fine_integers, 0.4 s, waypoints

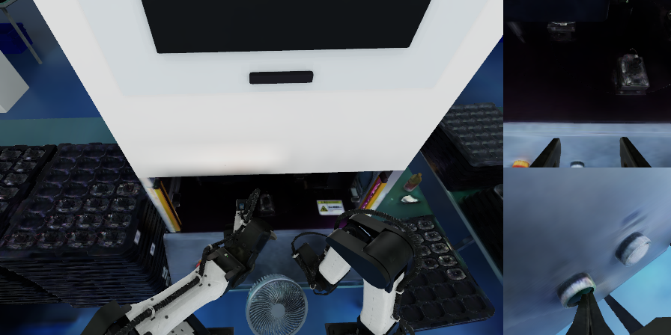R 229 -186 139, 48 -36 -80, -56 -82 4, 0. L 283 92 345, 80 0 -60, 0 -100 0, 48. Camera -65 72 1045, 63 -1 -77, -3 -100 -1
22883,-18572,13915,26686,-8087,8714,0,28317,9198,34491,-28056,-9,-14052,4802

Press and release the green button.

23312,-17926,13476,26929,-8173,8629,0,28296,9160,34463,-28088,12,-14034,4786
